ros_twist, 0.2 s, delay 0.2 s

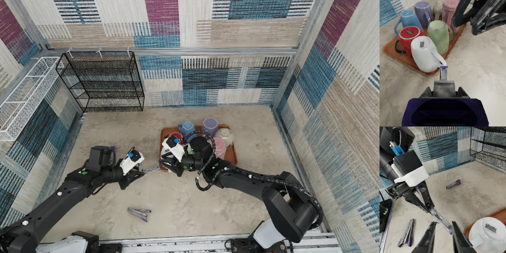R 282 42 197, 29 91 -30, 92 -35 -17, 23. L 261 138 135, 36 -68 -64, -88 -48 2, 16. Camera -123 -58 883, 64 -1 -77, -3 -100 -2

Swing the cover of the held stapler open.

right_twist: {linear: {x: 0.081, y: -0.029, z: -0.023}, angular: {x: -0.28, y: 0.25, z: -0.58}}
right_gripper: {position: 0.022}
left_twist: {linear: {x: 0.089, y: 0.090, z: -0.046}, angular: {x: -0.04, y: -0.11, z: 0.73}}
left_gripper: {position: 0.000}
